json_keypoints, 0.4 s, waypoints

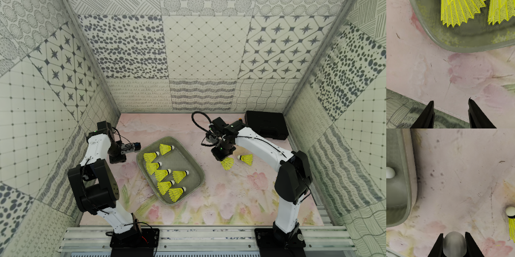R 324 -70 133, 10 10 -99, 61 -79 -2, 26. L 338 419 107, 21 -2 -98, -93 -31 -19, 41. Camera -106 62 878, 63 0 -77, 0 -100 0
{"right": {"points": [311.4, -82.0, 251.9, 309.4, -51.5, 133.6, 337.7, -87.8, 132.8]}, "left": {"points": [312.8, 421.0, 224.2, 309.6, 409.4, 101.1, 365.9, 428.3, 112.7]}}

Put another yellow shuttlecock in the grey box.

{"right": {"points": [291.3, -21.3, 237.8, 302.6, -1.8, 118.1, 305.7, -43.1, 118.8]}, "left": {"points": [312.9, 421.0, 224.2, 309.3, 409.3, 100.9, 366.2, 428.4, 112.6]}}
